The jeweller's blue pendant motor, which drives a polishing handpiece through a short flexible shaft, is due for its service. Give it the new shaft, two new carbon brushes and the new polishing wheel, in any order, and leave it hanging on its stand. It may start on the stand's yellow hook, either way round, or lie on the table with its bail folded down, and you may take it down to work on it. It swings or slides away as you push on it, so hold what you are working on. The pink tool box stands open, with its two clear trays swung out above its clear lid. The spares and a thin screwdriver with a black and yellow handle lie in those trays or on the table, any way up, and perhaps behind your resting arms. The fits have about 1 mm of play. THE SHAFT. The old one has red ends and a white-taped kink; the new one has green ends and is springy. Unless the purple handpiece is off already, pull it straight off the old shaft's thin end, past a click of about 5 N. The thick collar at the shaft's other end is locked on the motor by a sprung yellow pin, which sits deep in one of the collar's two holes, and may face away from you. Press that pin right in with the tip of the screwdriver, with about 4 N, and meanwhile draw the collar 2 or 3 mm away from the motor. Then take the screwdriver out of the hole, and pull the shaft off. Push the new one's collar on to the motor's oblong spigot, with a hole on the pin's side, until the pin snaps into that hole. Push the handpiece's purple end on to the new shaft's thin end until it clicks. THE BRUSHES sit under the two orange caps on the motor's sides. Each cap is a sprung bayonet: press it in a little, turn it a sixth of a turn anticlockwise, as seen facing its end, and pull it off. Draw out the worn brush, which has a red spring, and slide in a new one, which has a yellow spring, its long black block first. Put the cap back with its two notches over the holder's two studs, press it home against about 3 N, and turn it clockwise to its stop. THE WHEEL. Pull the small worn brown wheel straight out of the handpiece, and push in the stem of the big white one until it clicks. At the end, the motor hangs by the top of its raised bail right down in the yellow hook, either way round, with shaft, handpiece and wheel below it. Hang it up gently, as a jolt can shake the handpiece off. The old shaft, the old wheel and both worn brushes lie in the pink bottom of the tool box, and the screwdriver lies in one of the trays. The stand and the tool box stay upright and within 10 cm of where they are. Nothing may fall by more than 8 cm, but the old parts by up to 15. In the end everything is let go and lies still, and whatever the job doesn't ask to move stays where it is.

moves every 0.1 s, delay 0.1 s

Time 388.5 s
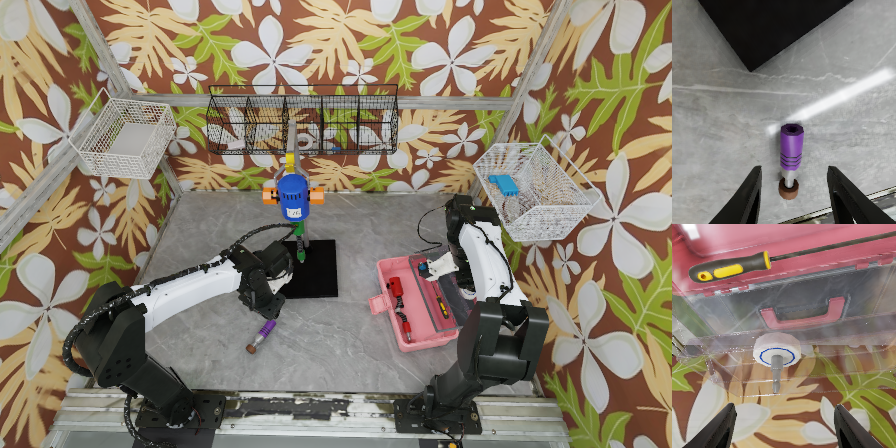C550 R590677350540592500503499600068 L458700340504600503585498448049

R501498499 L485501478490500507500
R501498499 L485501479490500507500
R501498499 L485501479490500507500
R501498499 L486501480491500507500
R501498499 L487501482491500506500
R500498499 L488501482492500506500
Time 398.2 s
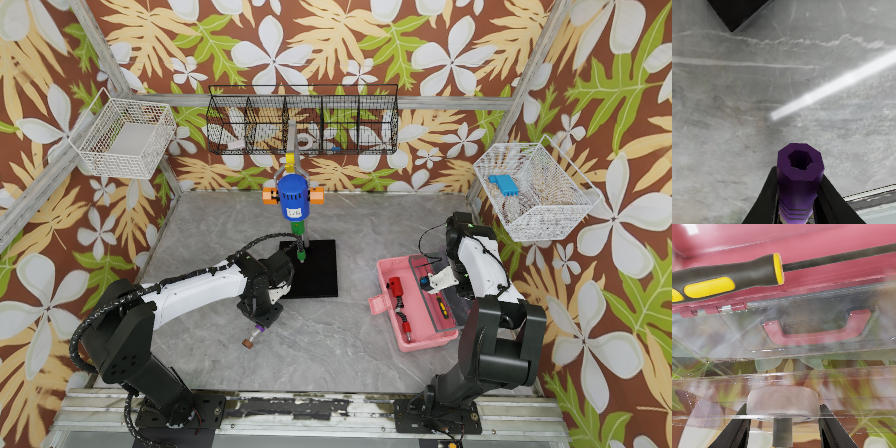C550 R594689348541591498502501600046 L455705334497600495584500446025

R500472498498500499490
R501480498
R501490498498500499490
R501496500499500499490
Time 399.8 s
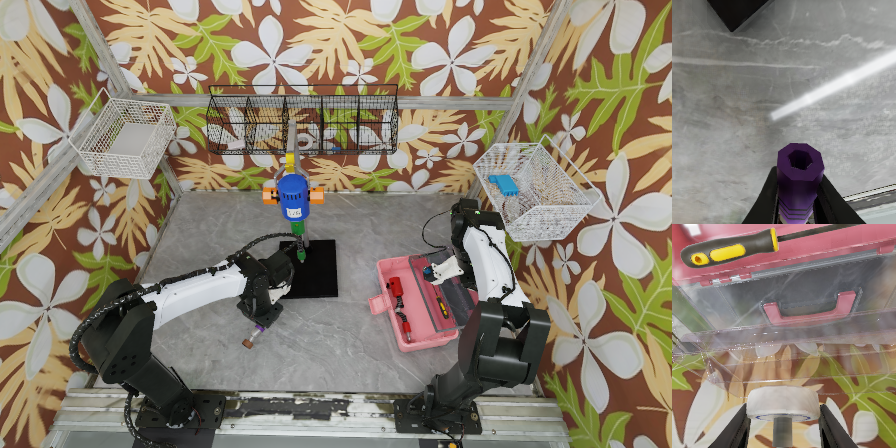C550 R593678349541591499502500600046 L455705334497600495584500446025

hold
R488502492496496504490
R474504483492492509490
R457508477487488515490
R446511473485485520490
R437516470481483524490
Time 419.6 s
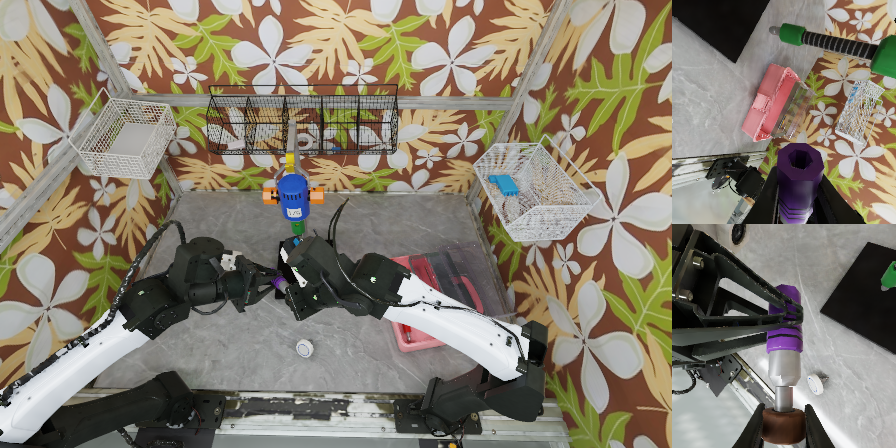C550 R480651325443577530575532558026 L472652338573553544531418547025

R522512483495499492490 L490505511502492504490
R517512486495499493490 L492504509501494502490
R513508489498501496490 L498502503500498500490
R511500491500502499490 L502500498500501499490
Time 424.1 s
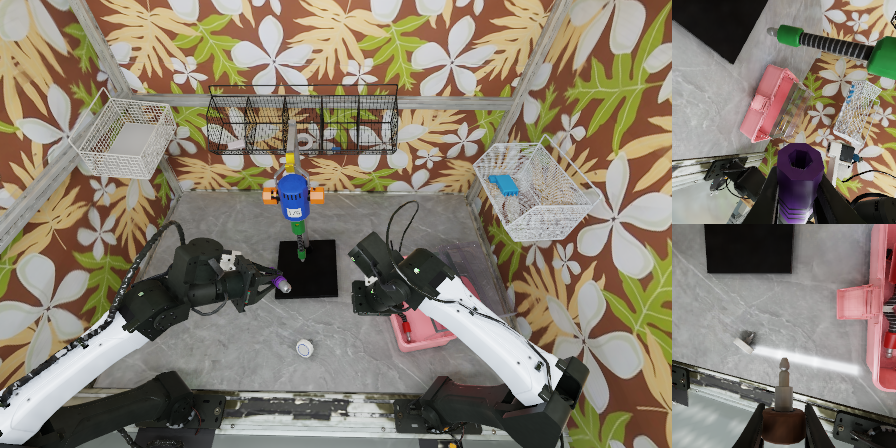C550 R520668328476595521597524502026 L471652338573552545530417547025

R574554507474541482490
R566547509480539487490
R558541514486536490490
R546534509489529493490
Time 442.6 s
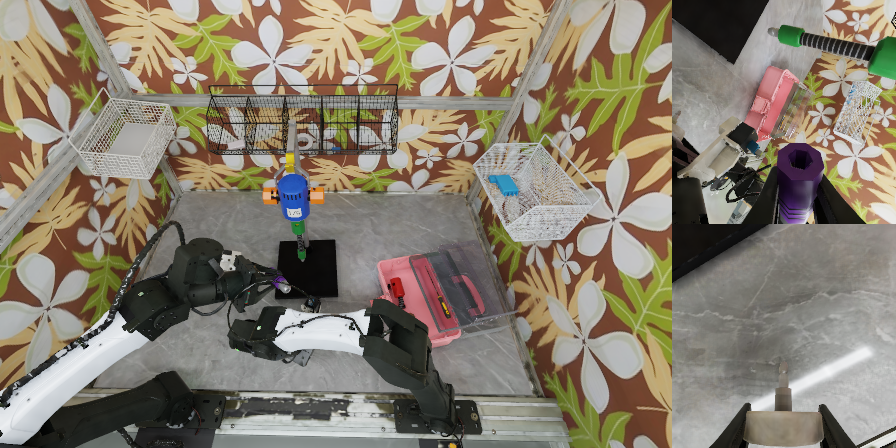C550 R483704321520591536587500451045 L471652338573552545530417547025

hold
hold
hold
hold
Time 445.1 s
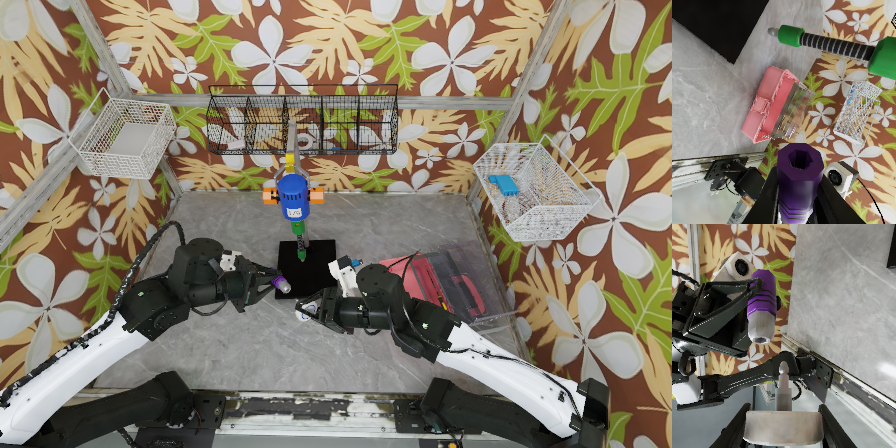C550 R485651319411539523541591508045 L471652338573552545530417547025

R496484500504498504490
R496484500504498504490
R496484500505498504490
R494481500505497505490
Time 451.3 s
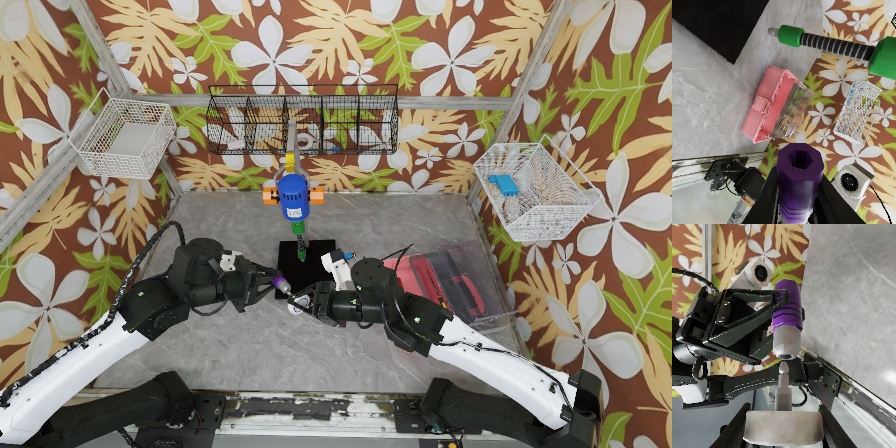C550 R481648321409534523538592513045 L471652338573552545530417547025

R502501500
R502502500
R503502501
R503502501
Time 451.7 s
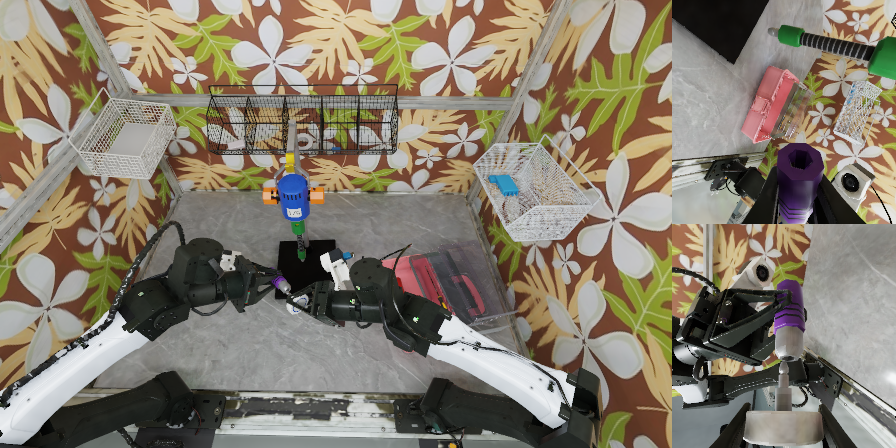C550 R481647321409534522537592513045 L471652338573552545530417547025

R503503501
R503503501
R503503501
R503503501
R503503501
R503503501
R502504501
R501506501
R501507501
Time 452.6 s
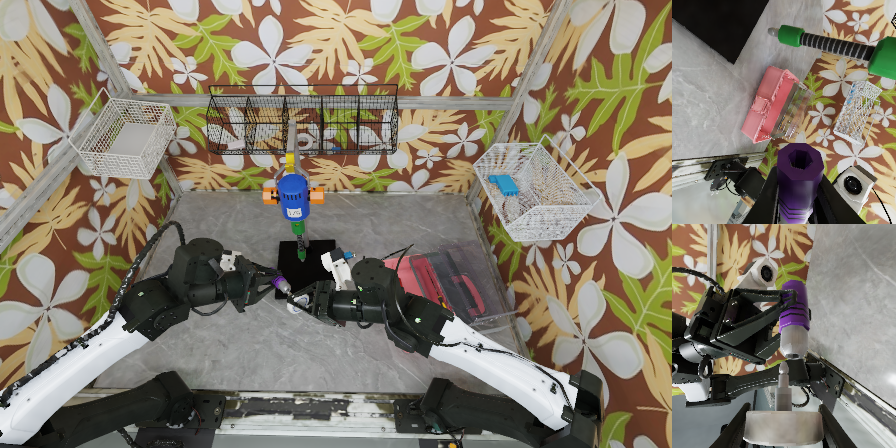C550 R481646321408533523536592514045 L471652338573552545530417547025

R501507501
R499507503
R498507505
R498506504
R499506504
R500506503
R500505503
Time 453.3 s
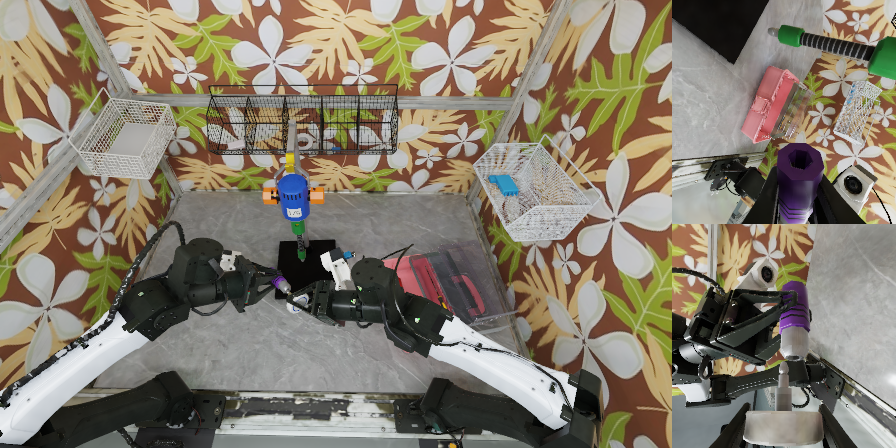C550 R481646321408532523536592514046 L471652338573552545530417547025

R500505503
R500505503
R500505503
R500505503
R500505503
R500505502
R500503501
R500502501
R500502501
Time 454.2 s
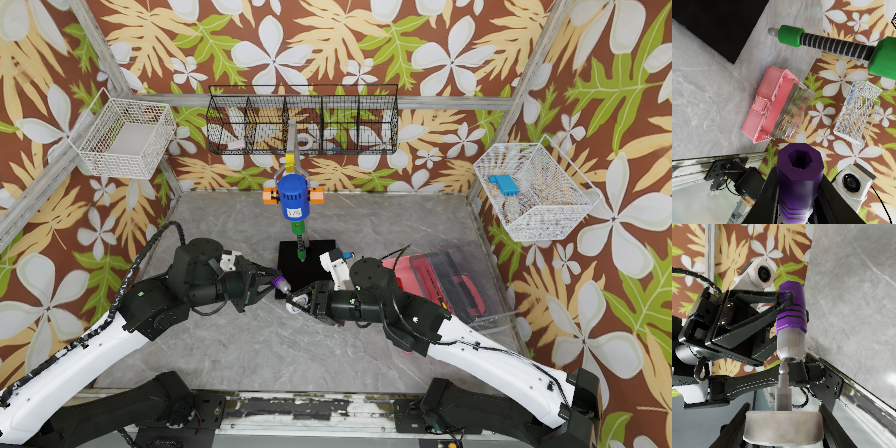C550 R481647321409533523537592513046 L471652338572552545530417547025

R500502501
hold
hold
R502504501499501498490
R504506502498501497490
R504508502498501497490
R503505501
R501501500500500499490
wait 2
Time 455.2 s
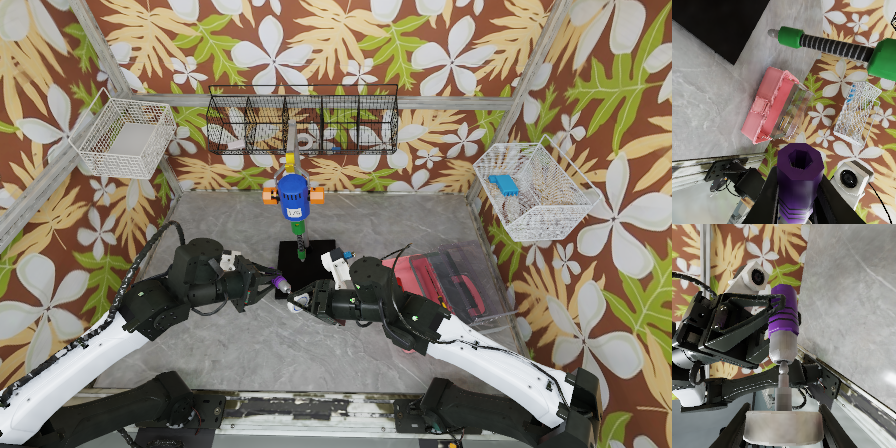C550 R481648322409535523538592512046 L471652339572552546530417547025

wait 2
L503500497500502500490
L505500495
L505500495500503500490
L503500496
L501500499
hold
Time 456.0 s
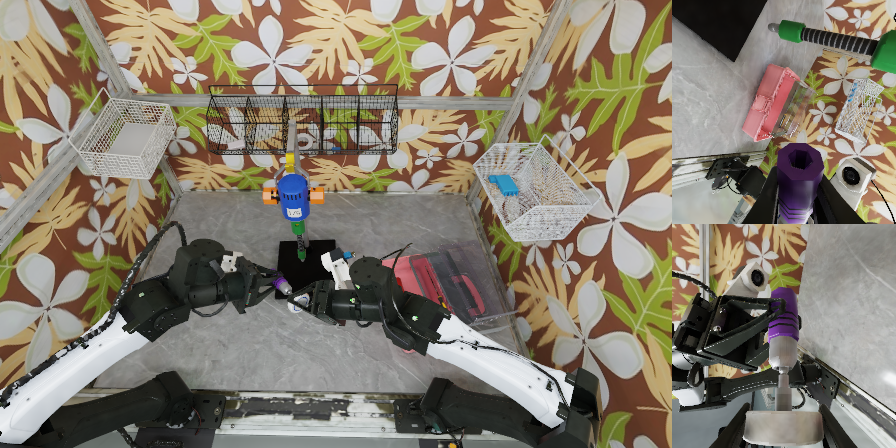C550 R481649322409535523538591513046 L472652338573552544531417546025

hold
L502500499
L502499498
L502500499
hold
R495497507501501502490 L505498495499504499490
R491494515503503503490 L509496490499507497490
R489496520503504502490 L511494487499509496490
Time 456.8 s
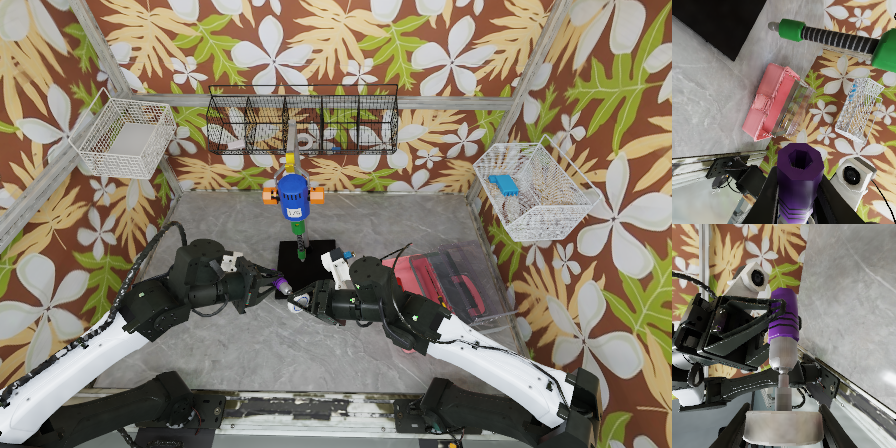C550 R481648322409535523539591512046 L472652337573552544531417546025

R489497523503505502490 L512493485499510496490
R493497519503505502490 L511493486499509496490
R495496516504505503490 L512493485499510496490
R496497515503505502490 L513493484498511495490
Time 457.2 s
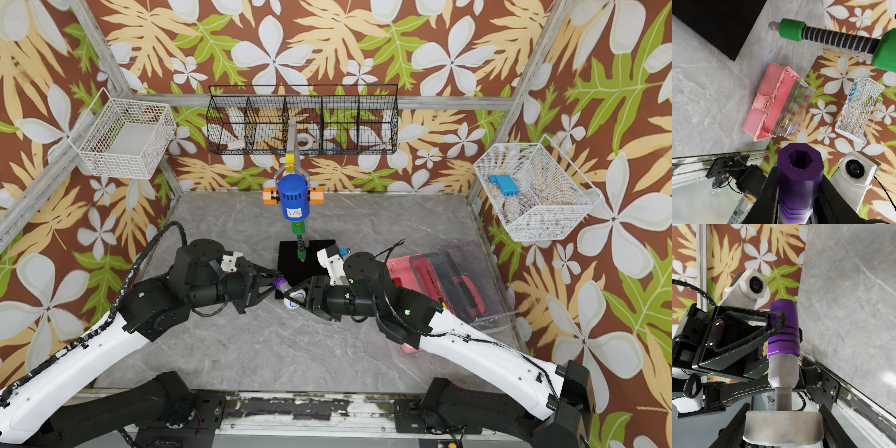C550 R479649325410536523539591512046 L472652337573552544531417547025

R496499515503505502490 L513492484498511495490
R497499509502503502490 L508496491499506497490
R497499505501501502490 L504498496500503499490
R497500501501499502490 L501499500500500500490
R498500499500498501490 L498501503500498501490
R498500497 L496502506501497502490
R498501497 L496502506501497502490
R501502497 L499501502500499501490
R503504498500501500490 L502500499500501500490
R505505498 L503499497
R504502498 L502499498
R502500499500500501490
hold
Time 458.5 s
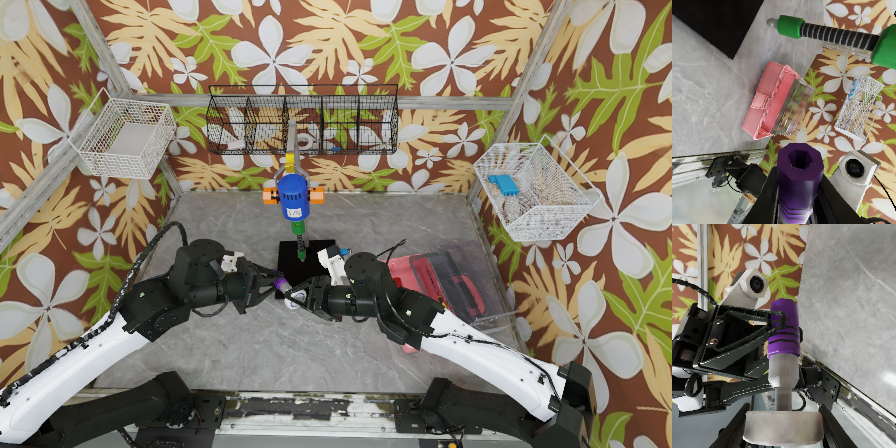C550 R480649324410536523539591512046 L473652337574552544531417546025

hold
hold
hold
R500501499501500501521
R500501500501500501521
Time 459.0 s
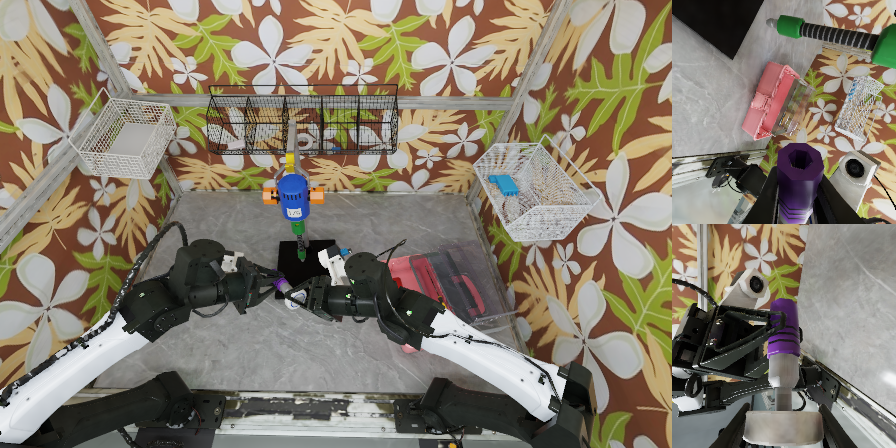C550 R480649324410536523539591512048 L473652337574552544531417546025

R500501500500501501516
L501498501
R500502500 L501497501
R500502500 L501497501
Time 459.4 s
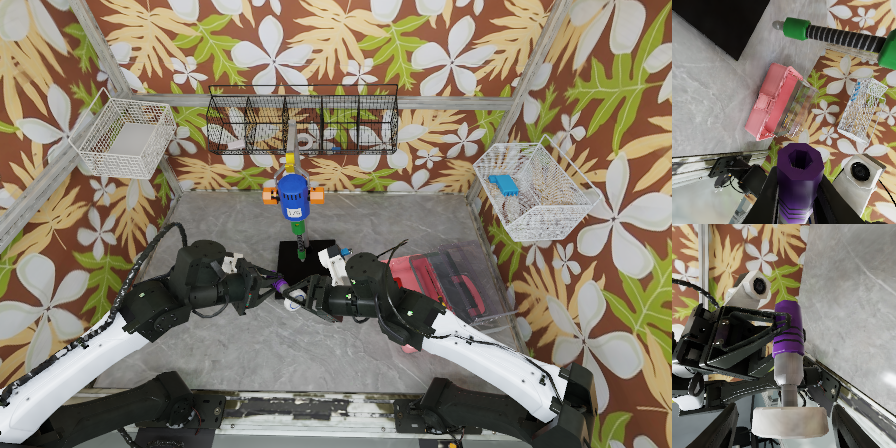C550 R480648324409535524539591512065 L472653337573553544532418547025

R500503499500500500500 L501497501
R500505498499499500500 L502497501
R512504493498498498500 L501497501
R524502487498497497500 L502497501
R535495483498496497500 L501497501
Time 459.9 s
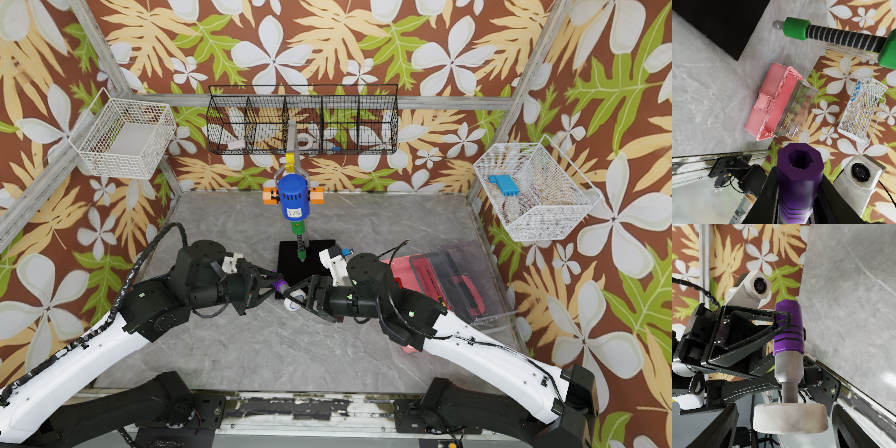C550 R480648324409535524539591512065 L472653337573553544532418547025

R539492481499495498500 L501497502
R528498484498495497500 L501497502
R525501486497493497500 L501497501
R525502488496492497500 L501497501
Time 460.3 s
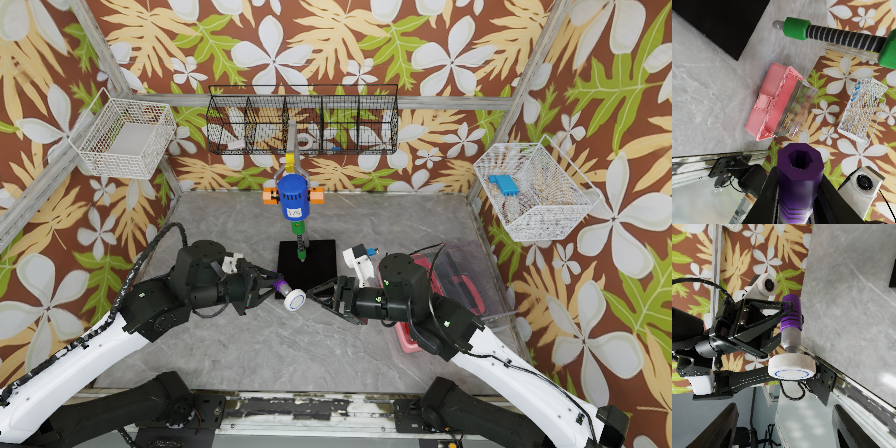C550 R493643320409534525538592514065 L472653337573553544532418547025

R530499491497493498500 L501497501
R530495490498493499500 L501497502
R525494488498492500500 L501497501
R516497488497492500500 L501497501
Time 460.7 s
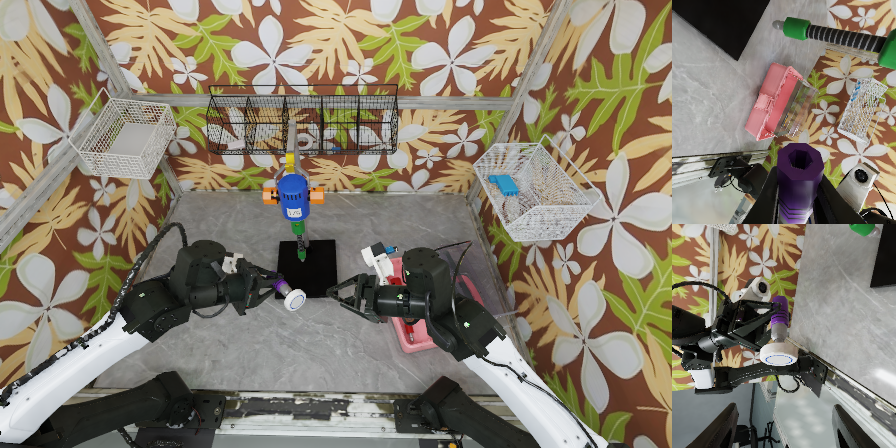C550 R503642321410535525539591513065 L472653337573553544532418547025

R511499490497493500500 L501497502
R508499493497495500500 L501497501
R507498496498497500500 L501497501
R506497498 L501497501
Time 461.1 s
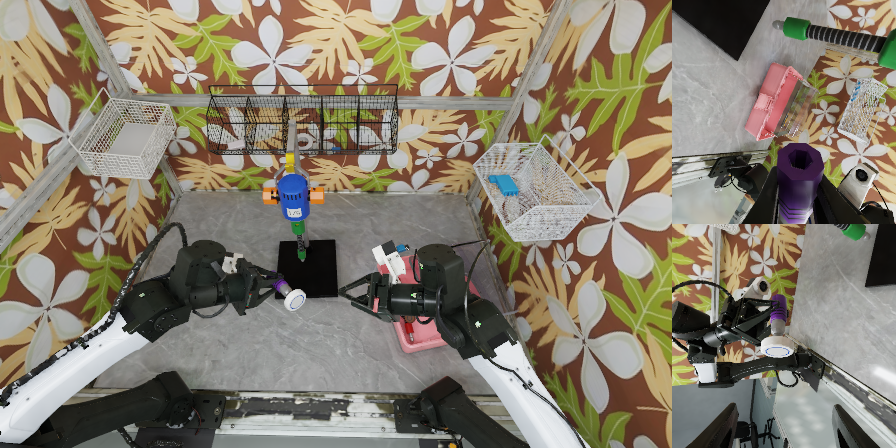C550 R507641321409535524538591513065 L472653337573553544532418547025

R504498496498497500500 L501497501
R501499497499498500500 L501497501
R498501499 L501497501
R497502502499499500500 L501497502
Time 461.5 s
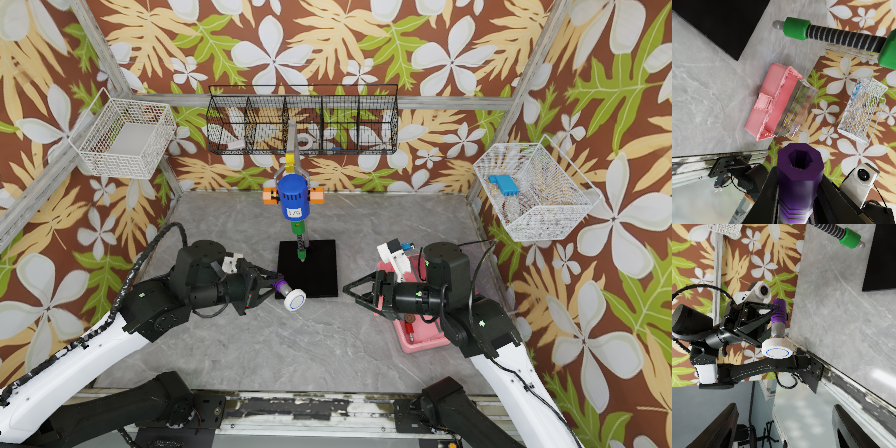C550 R510640322410534525539591514065 L472653337573553544532418547025

R497503503 L501497502
R497503503 L501497502
R497503503 L501497501
R498503502 L501497502
R498504502 L501497502
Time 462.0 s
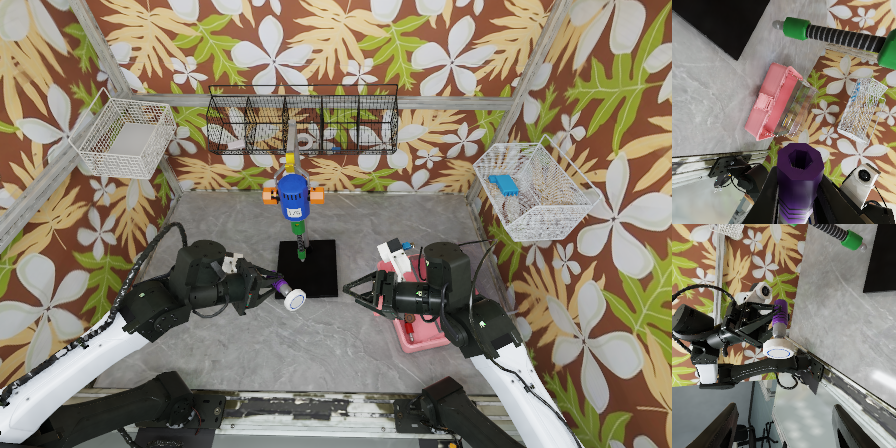C550 R509640322409534526538591514065 L472653337573553544532418547025

R498504502 L501497502
R498504502 L501498502
R498504502 L501498501
R498504502 L501498501
R498503502 L501498501
R498502501 L501498502
L501498501
L501498501
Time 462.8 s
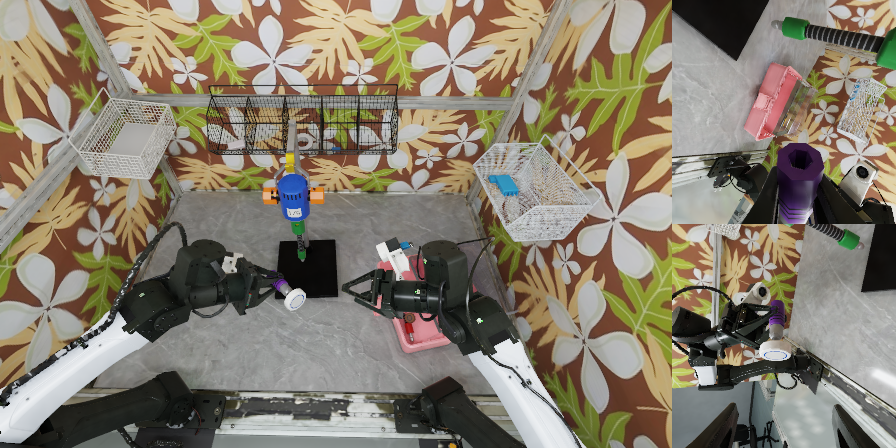C550 R509640323410535525539591513065 L472652337573553544532418547025

L501498501
L501498501
L501498501
L501498501
L506501508509507500490
L510505515518512501490
L511514521527517504490
L510526524533520507490
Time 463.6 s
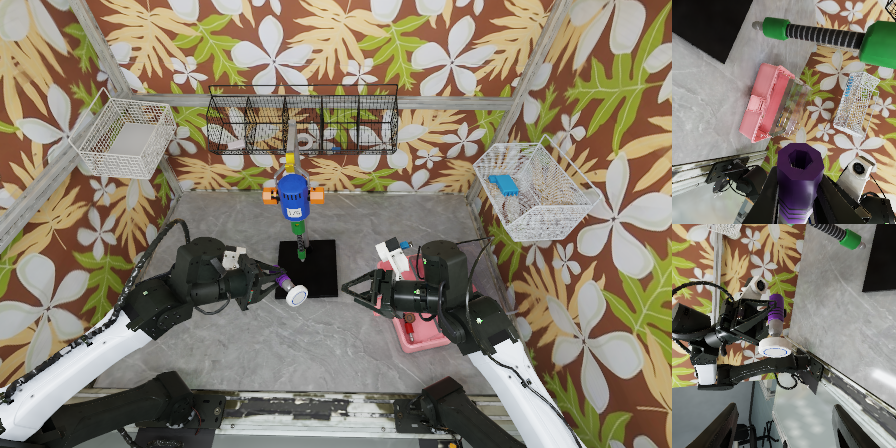C550 R509640323410535525539591514065 L474652340575548545533413538025

L508529523535520508490
L507525523538520508490
L506519520539519507490
L504517519540518507490
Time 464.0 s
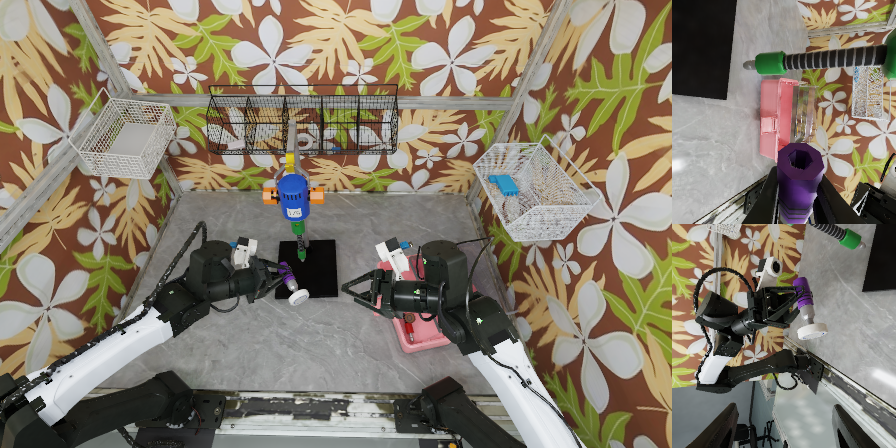C550 R509640323410535525539591513065 L475662348579541545543410507025

L502516516540517508490
L501516514540516508490
L500515513540514509490
L499516511539513509490
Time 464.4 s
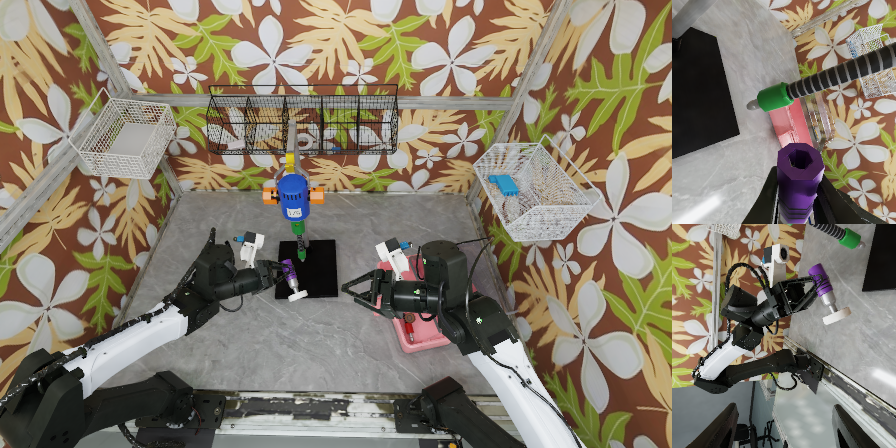C550 R509640323410535525539591513065 L475670355583532546548416473025

L498515509538511509490
L496514508537510509490
L496512506536509509490
L495511505535507509490
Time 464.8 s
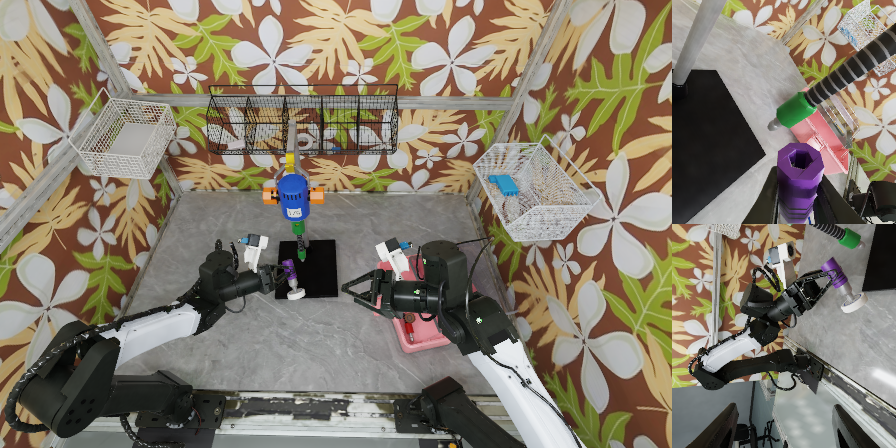C550 R509640323410535525539591513065 L475677360585524548550433445025

L495511503534506510490
L494511503532506510490
L494510502531505510490
L494510502530504510490
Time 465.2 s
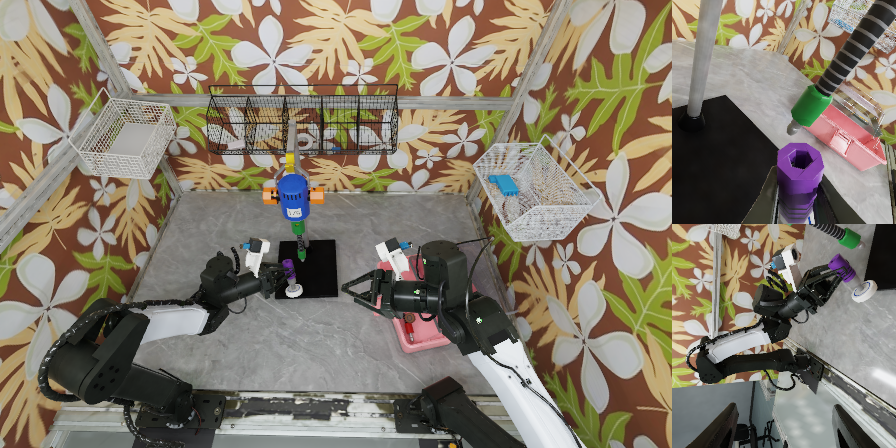C550 R509640323410535525539591513065 L473681363585518549552455427025

L495510500530504510490
L496509499529503510490
L496509499528503509490
L497509499526502509490
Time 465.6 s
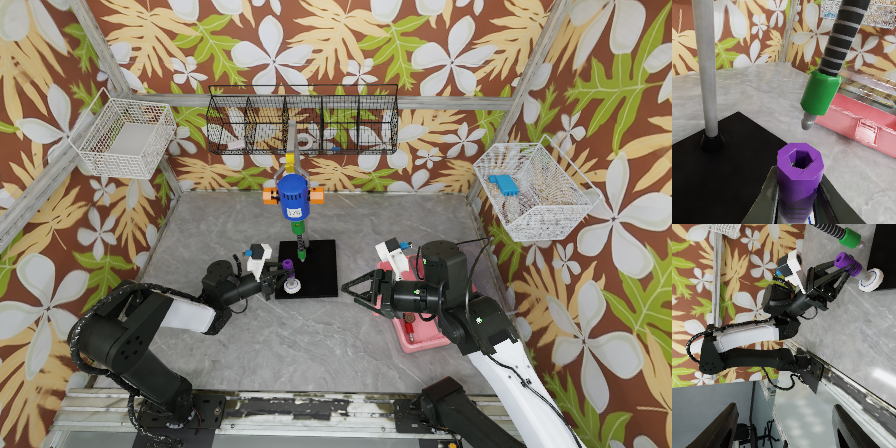C550 R509640323409535525538591513065 L473685365585512551552479417025

L499504504523500507490
L502498509520499506490
L508497511514498503490
L513498514509498502490
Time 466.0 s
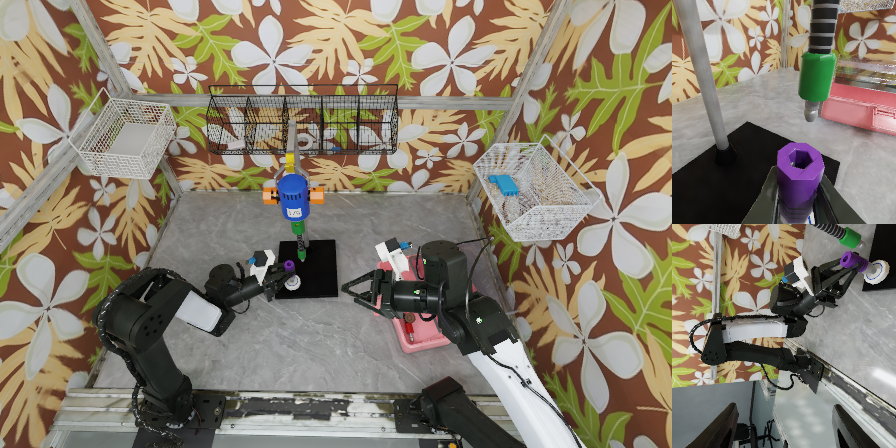C550 R509640322409535525538591513065 L474687368585507552552498415025

L517503512505498501490
L517507511503499501490
L515510509500499501490
L513511508498499502490
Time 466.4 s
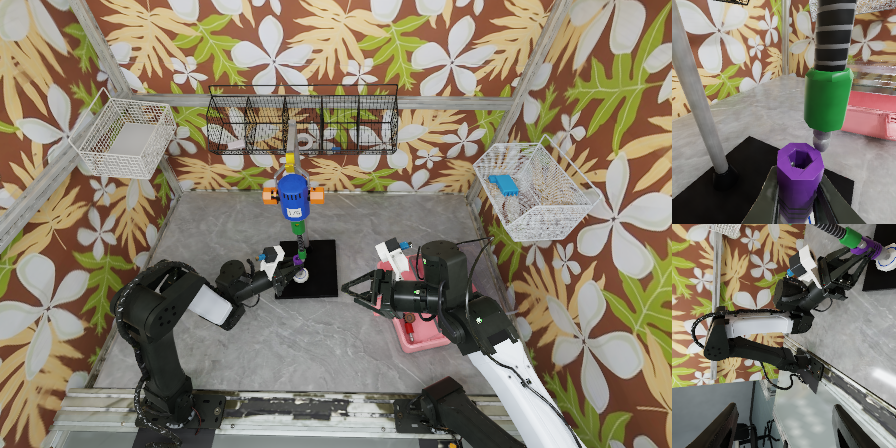C550 R509640322409535525538591513065 L479687371585504552552502414025

L507509504
L503510501497499502490
L499511500497499502490
L499511499497499502490
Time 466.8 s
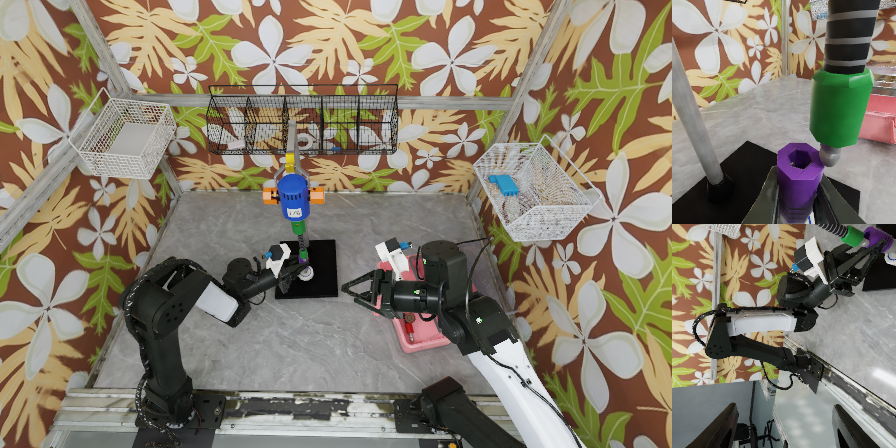C550 R509640322409535525538591513065 L483687374585504552552502415025

L498512496497500502490
L498512494496501503490
L498511493496501502490
L498512494496501502490
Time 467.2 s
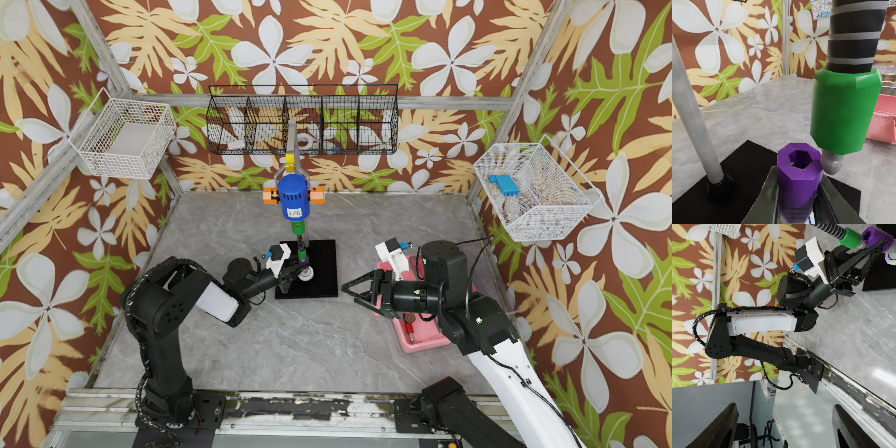C550 R509640322409535525538591513065 L482688374585504552552502415025

L498510494497501502490
L497510494497501502490
L497510494497501502490
L498510494497501502490
L498510494497501502490
L498510494497501502490
L498510494497501502490
L498510494497501502490
L498511494497501502490
L498510494497501502490
L498509495497501502490
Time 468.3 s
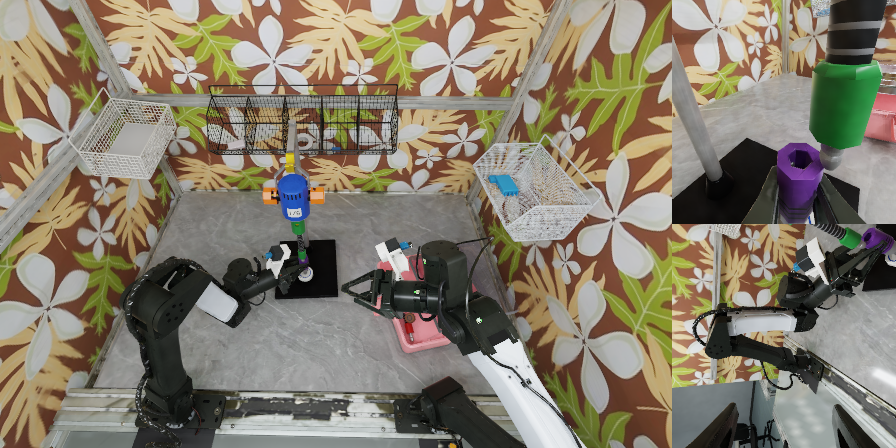C550 R509640322409535525538591513065 L482688373585505552552501414025

L499507496
L499507496
L499506496
L499505496
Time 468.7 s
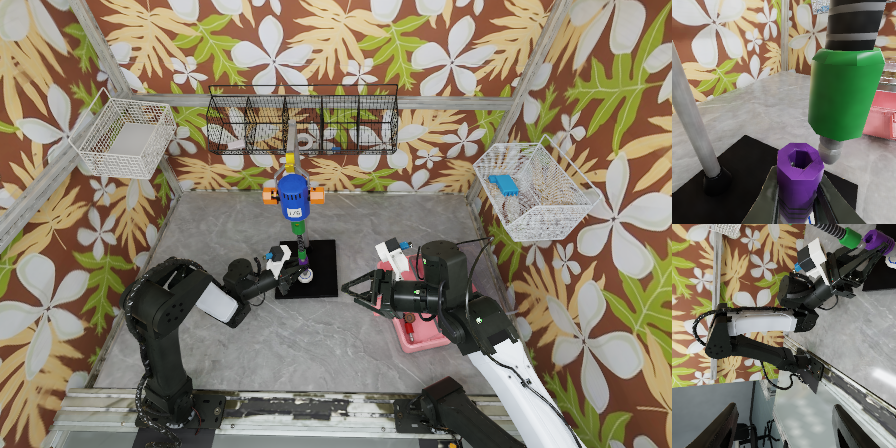C550 R509640322409535525538591513065 L482689373586506551552501414025

L499505496
L499505496
L499505496
L499505496
L499504497
L499503498
L499503498
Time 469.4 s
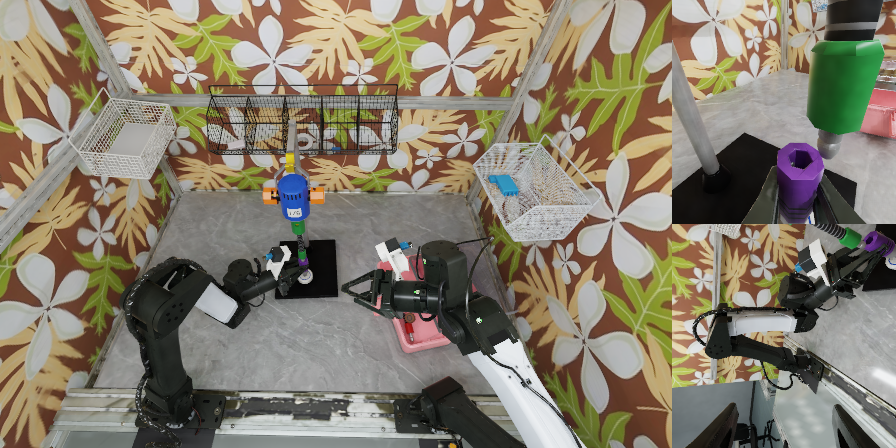C550 R509640322409535525538591513065 L482690373586507551551500414025

L499502498
L500502498
L500502498
L500502497
L499502498
L499502498
L499502498
L500501498
L501499493500505500490
L502496489501510499490
L502494489501510499490
L500493492502509499490
L500494495502505499490
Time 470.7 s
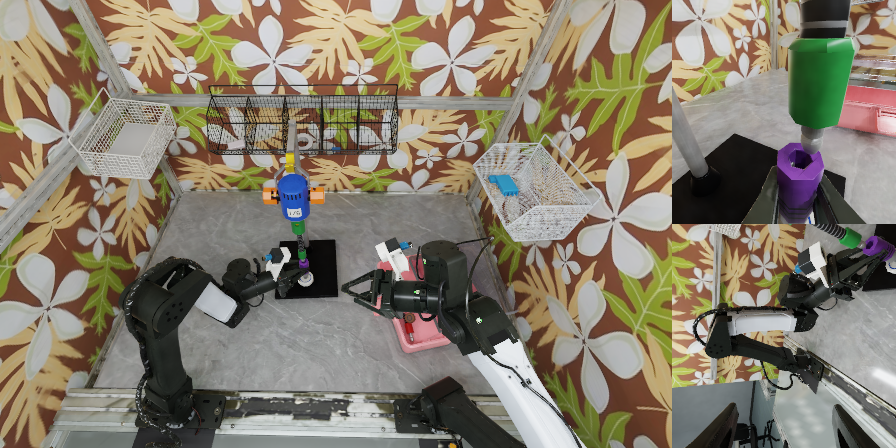C550 R509640322409535525538591513065 L483690370589507545545499411025

L500496498501503499490
L500496499
L500496500
L499496501
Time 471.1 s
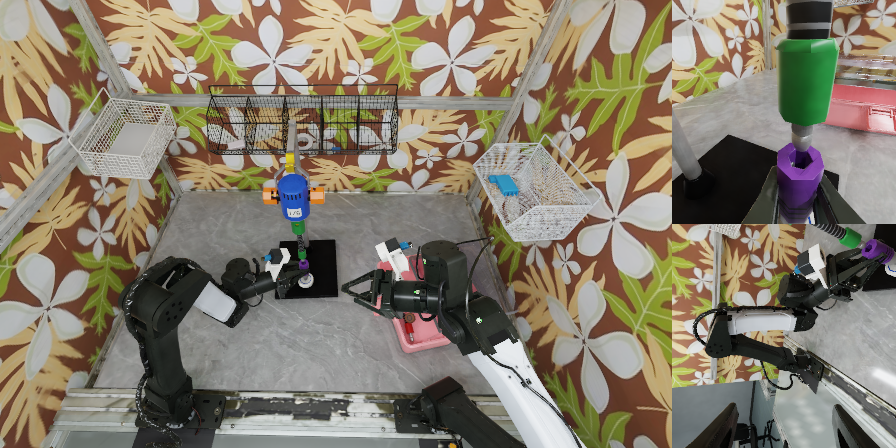C550 R509640322409535525538591513065 L483690369590507542542499409025

L499496501
L499496501
L499496501
L499496501
L499496501
L499496501
L500496501
L500496501
L500496501
L500496501
L500491500503500499490
L500487500504500498490
L500484500504500498490
L500483500505500498490
L500487500503500499490
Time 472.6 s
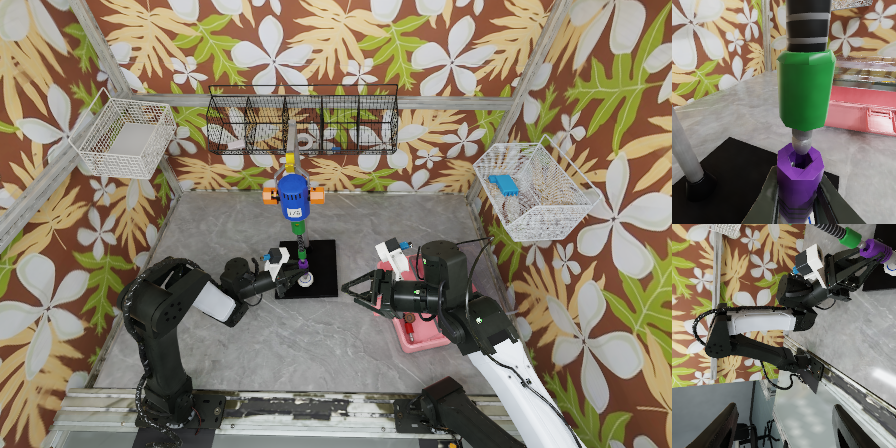C550 R509640322409535525538591513065 L483689369591506542542500409025

L500494500
L500497501
L500498501
L500498501
L500498501
L501498501
L501498501
L501498501
L500498501
L501498501
L501498501
L500498501
L500498500
hold
L501487502502500500490
L502477503503500500490
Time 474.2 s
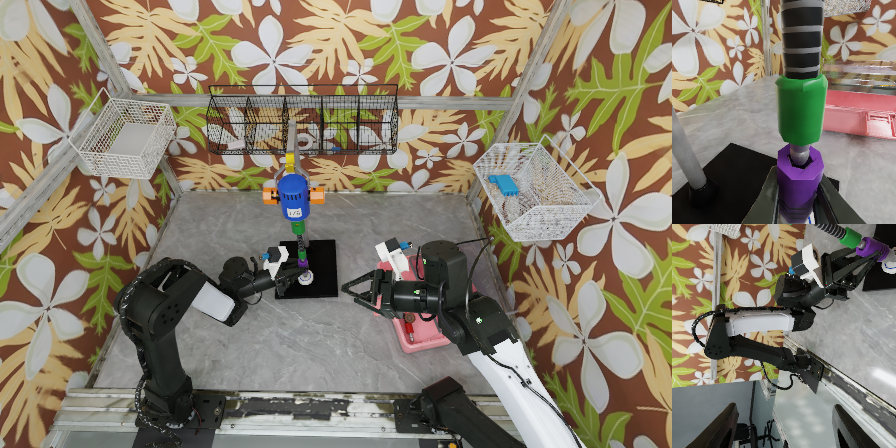C550 R509640322409535525538591513065 L483686369591504542542501409025

L502464503506500499490
L502457502509500498490
L502467501508500498490
L502468502510500497490
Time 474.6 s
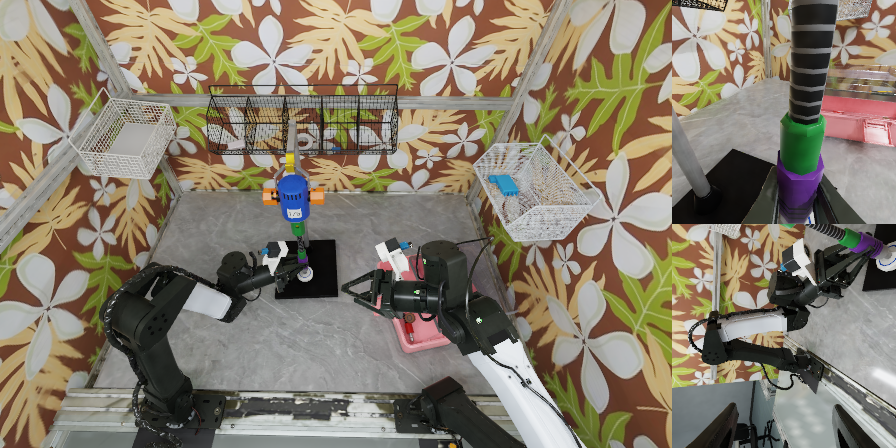C550 R509640322409535525538591513065 L483682369591505542542500409025

L502469502511500497490
L502470502511500496490
L502481501507500498490
L501490500504500500490
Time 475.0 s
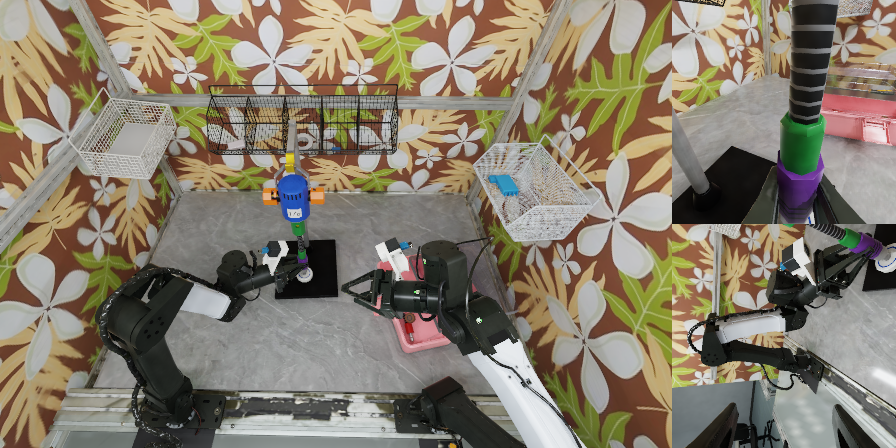C550 R509640322409535525538591513065 L483682369591507542542500409025

L501497500501500501490
L501503500499500502490
L500507499497500502490
L500510499496500503490
